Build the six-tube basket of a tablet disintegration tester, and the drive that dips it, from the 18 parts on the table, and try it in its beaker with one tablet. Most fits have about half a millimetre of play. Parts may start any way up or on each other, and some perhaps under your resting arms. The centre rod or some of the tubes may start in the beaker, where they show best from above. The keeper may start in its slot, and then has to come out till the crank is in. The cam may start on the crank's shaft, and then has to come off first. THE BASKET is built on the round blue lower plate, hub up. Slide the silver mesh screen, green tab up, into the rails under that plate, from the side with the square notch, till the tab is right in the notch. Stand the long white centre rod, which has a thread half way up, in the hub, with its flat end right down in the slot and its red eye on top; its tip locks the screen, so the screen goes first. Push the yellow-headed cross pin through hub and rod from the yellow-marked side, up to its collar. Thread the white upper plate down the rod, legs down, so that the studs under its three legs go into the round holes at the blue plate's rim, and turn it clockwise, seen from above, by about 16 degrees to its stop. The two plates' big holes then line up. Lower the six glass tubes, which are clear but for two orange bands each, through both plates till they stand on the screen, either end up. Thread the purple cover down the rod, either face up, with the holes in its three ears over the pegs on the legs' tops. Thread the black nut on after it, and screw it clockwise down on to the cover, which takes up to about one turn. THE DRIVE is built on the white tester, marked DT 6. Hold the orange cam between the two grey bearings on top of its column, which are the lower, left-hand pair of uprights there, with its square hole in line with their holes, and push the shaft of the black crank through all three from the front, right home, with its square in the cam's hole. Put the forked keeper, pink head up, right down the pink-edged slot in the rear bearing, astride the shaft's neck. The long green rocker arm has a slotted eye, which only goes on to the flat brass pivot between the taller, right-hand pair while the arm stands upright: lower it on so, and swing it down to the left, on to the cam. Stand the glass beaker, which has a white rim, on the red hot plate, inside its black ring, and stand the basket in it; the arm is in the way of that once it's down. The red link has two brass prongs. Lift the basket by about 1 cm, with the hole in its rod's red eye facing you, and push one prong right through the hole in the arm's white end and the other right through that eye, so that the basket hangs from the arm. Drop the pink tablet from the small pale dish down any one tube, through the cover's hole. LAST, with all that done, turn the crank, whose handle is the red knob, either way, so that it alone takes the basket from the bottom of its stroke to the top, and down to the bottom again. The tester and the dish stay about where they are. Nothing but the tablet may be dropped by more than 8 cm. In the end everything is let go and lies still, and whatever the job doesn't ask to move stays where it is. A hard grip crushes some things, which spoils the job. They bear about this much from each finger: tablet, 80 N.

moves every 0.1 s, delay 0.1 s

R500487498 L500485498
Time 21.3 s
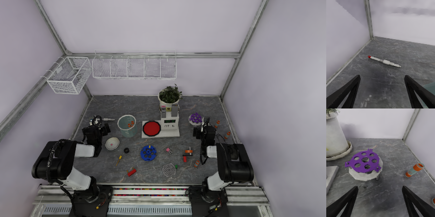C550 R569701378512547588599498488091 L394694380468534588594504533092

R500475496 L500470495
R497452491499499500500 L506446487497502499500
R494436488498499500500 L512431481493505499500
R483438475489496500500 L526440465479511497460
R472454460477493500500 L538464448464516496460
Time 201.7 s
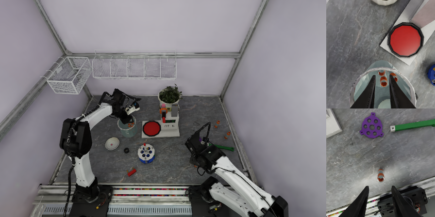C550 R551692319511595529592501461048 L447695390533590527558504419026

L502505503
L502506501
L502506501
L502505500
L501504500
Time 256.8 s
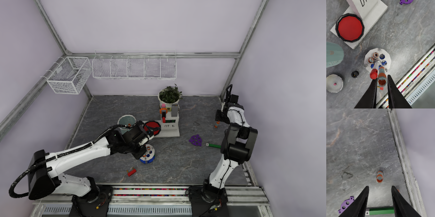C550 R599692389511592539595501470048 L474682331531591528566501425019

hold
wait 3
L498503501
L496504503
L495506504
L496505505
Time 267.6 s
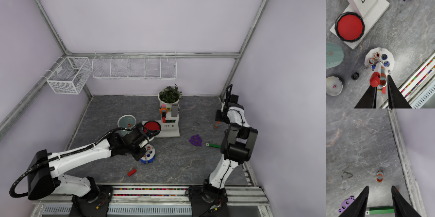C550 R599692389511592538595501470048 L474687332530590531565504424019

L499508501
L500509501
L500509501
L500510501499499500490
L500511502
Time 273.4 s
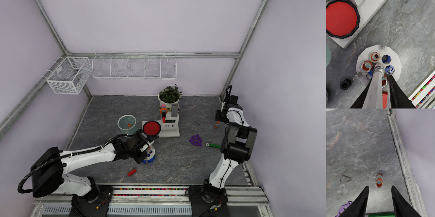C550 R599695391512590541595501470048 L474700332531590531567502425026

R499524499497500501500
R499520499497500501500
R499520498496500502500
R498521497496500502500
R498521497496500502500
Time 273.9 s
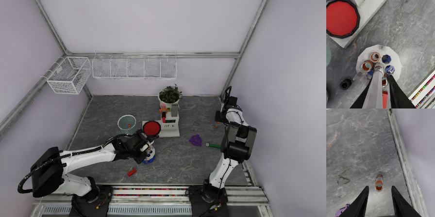C550 R600697392513590542595501470048 L474700332531590531567502425026

R498518497496500502500
R499512497497500501500
R500505499
hold
hold
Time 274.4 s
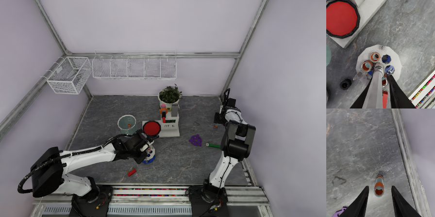C550 R599701391511591539595501470048 L474700332531590531567502425026

hold
R500500500500500500460
R500500500500500500460
R500500500500500500472
R500500500500500500482
R500500500500500500482
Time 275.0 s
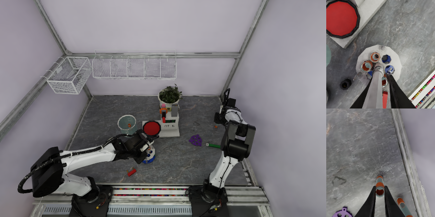C550 R599701391511591539595501470019 L474700332531590531567502425026

R500500500500500500482
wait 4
R496487498 L498489497
R492475497500498500490 L496477495
R471471486500491500490 L482471496500501501510
R450468476501485500490 L471466499501502500510
R432467467502479499490 L459463517502505500506
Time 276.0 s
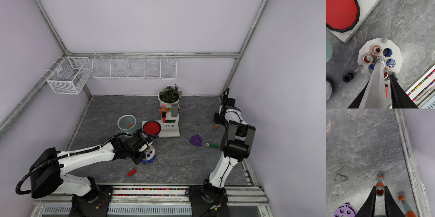C550 R594699388509592537597501474019 L468697330526593527567503426035

R426470463502475500490 L451464533502509501500
R426475463502474500490 L454468549502513502500
R428479462501474501490 L463470555502518502500
R427481461501475501490 L475475562502520500500
R428480460501475501490 L481479566502521499500
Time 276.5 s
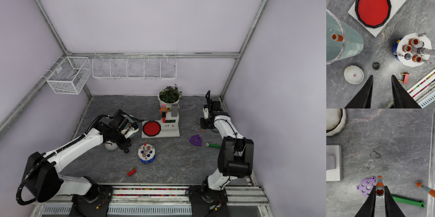C550 R564691374497592539600500506019 L447688350520595522566504425036

R429480459501475501490 L487483568504520497500
R430481459500476501490 L492485570505518496500
R431482458500476500490 L498490562506516495500
R432484457499478500490 L502493556506513495500
R434484456499479500490 L505495542506510495500
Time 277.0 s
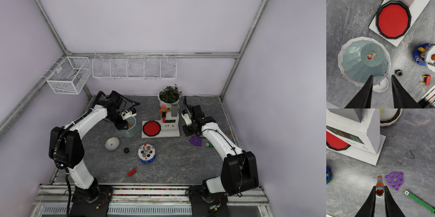C550 R533686360482591536591501541019 L442688376523596517554501416036

R437483457499480500490 L506494535506508495500
R438480460500481500490 L505491523506506495500
R436475463502481501490 L505488516507505495500
R434475465502481502490 L504487511507503496500
R435479465501481501490 L504487510507503496500
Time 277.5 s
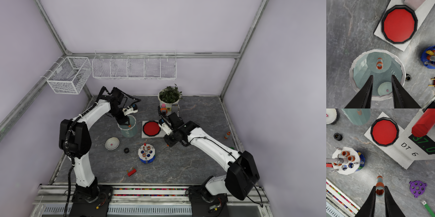C550 R504681343471592528573502569019 L442690382525596515550500414036

R439483466500482500490 L504487510506502496500
R442482468500483500490 L504487510506502496500
R455490475501487500490 L503487510506502496500
R466499481501490501490 L503489509506501497500
R484509490501495500490 L502492507505501498500
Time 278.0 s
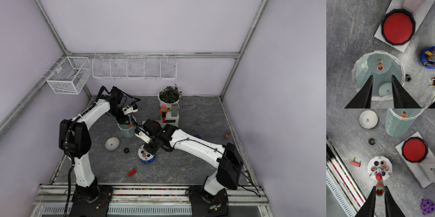C550 R483679332466592520555502584019 L443689383528595516549501413036

R491513498 L502493504504501499500
R495509501 L501494502
R497504501 L500494501
R495498502 L500495500
R496496501 L500496500
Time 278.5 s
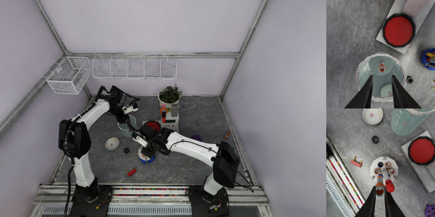C550 R480683331466592519553502585019 L443688385529594519548503412036

R497497500
R498497500
R499497500
R499498500
R499498500
R499498500
R500498500
R500498500
R500498500
R500498500
hold
hold
R500498500
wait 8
R501499501
R503500502500501501490
R504501502
R505502501
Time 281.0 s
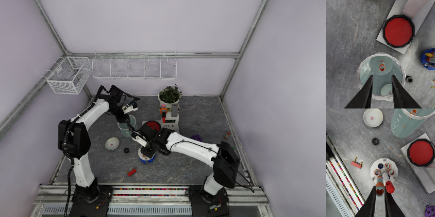C550 R479682331465591520552501585019 L443687385529594520548504412036

R505505501
R504508500
R503507501
R502506501
R502505501
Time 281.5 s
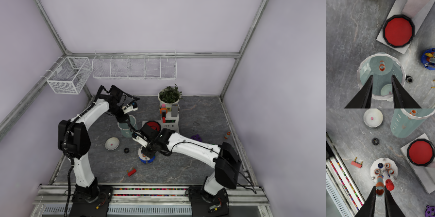C550 R480683330465591520552501585019 L443687385529594520548504412036

R502505501
R502505501
R502504501
R502503501
R502502501
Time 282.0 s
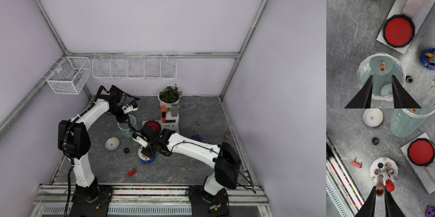C550 R480684331465591520553501585019 L443687385529594520548504412036

R501501501
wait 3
R500501501
R501502501
R501503501
R501504500
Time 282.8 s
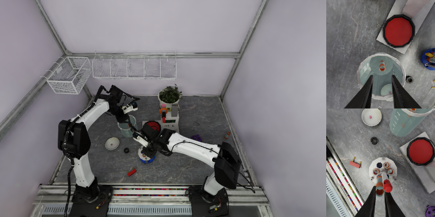C550 R481684331465591521553501585019 L443687385529594520548504412036

R501504499
R500504499
R500504499
R500504499
R500505499
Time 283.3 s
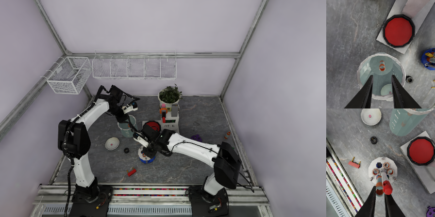C550 R481685331465591521553501585019 L443687385529594520548504412036

R500507500
R500509500
R500511500
R500510500
R500511500
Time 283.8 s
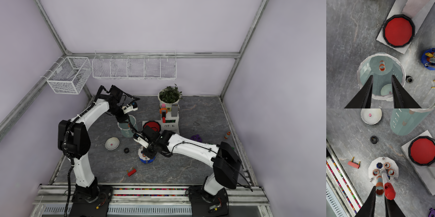C550 R481687331464591520553502585019 L443687385529594520548504412036

R500511500
R500511500
R499512500
R499513500
R499513499
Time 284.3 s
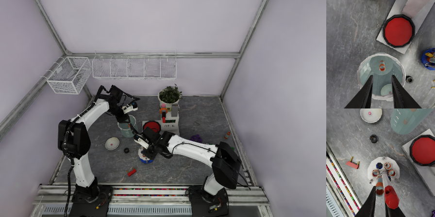C550 R481690331464591521553502585019 L443687385529594520548504412036

R499513499500499498490
R499514499
R499514499
R499516499
R498517499
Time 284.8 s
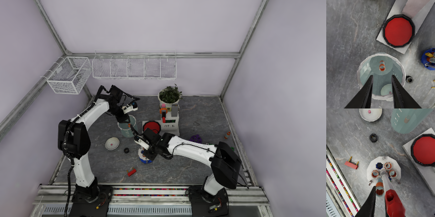C550 R481692331463591521553502585019 L443687385529594520548504412036

R499517498
R499517498500499498490
R499517498
R499516499
R499516499
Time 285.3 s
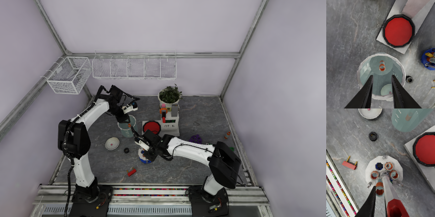C550 R481695331463591521553502585019 L443687385529594520548504412036

R499517499
R499517499
R499515499
R499512499
R499510499
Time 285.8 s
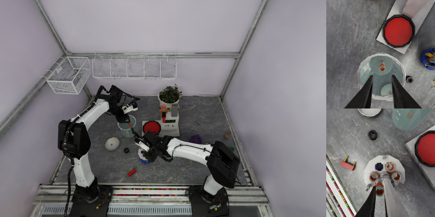C550 R481697331463590521553502585019 L443687385529594520548504412036

R500510499
R500510499
R500508499
R500505500
R500503500
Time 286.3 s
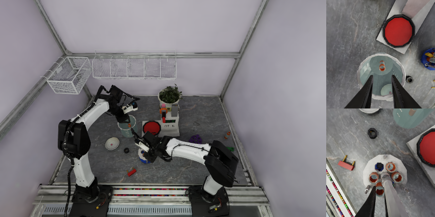C550 R481699331464591520553502585019 L443687385529594520548504412036

hold
hold
hold
R500499500501500500514
R500499500501500500510
R501499500501500500509
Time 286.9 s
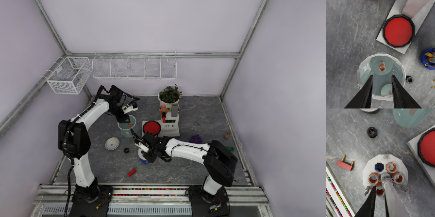C550 R481700331465591521553501585025 L443687385529594520548504412036

hold
R500500498
R499499498
R499498498
R499498499
R500498499
hold
L501507499
L502513499
L502519499
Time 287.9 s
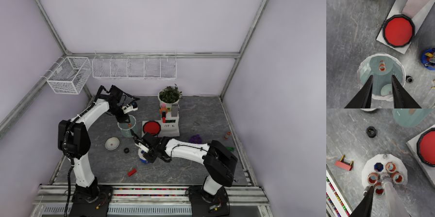C550 R481700331465591522553500585029 L443687385529594520548504412036

L502523499
L502523500
L503523501
L502519501
L502515501
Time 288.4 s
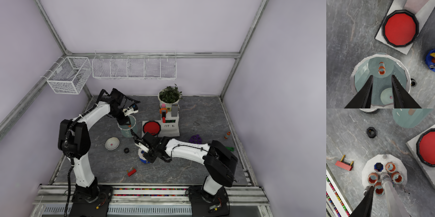C550 R481699331465591522553500585029 L444693384529593520548504412036

L501511500
L501510499
L501510498
L500509498
L500508498
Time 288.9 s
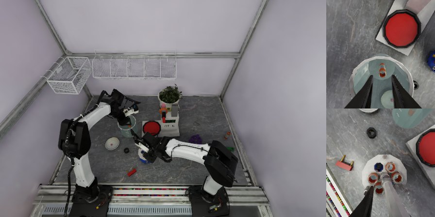C550 R481699331465591522553500585029 L444695385529593521548504412036

L500506498
L500503499
hold
hold
hold
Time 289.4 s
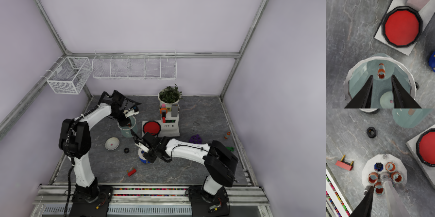C550 R481699331465591522553500585029 L444696384529594520548504413036

hold
L500501500
L500503500
L500505500
L500507500
L500508500
L500507501
L500507501
L500506501
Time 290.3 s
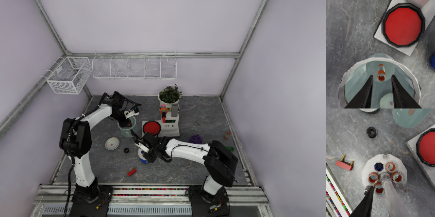C550 R481699331465591522553500585029 L444699384529594520548504412036

L500507500
L500507501
L500505501
L500502501
hold
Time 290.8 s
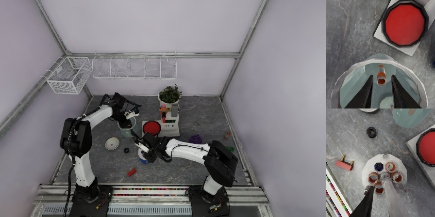C550 R481699331465591522553500585029 L444701384529594520548504412036

hold
hold
L499500500499500500464
L500500500499500500464
L500500500499500500482
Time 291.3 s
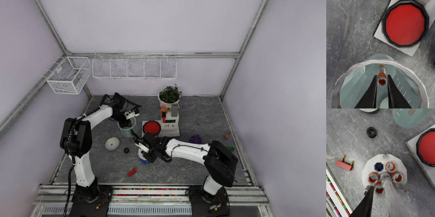C550 R481699331465591522553500585029 L444701384529594520548504412019

L500500500499500500482
L500500500499500500482
hold
hold
hold
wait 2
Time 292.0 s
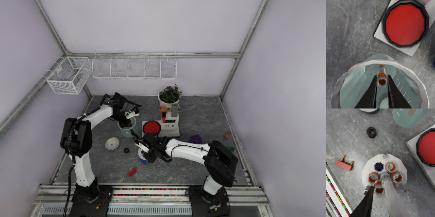C550 R481699331465591522553500585029 L444701385529594519548503412019

hold
R502488499 L499493499
R505476497 L498486499
R524471504500506501519 L498480500
R539470512501513502519 L499475501
R560480519500520501511 L499473500
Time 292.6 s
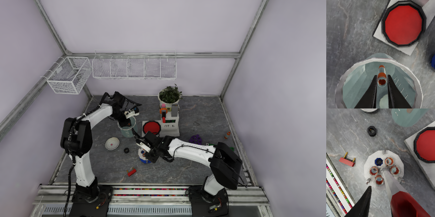C550 R485694331465591523554500584043 L444699384528594518548502412019

R575495522498525498500 L499472499
R582505521497527497500 L499463498
R581505521497528497500 L498454498
R579503520498527498500 L498447498
R578501521499527499500 L498444496
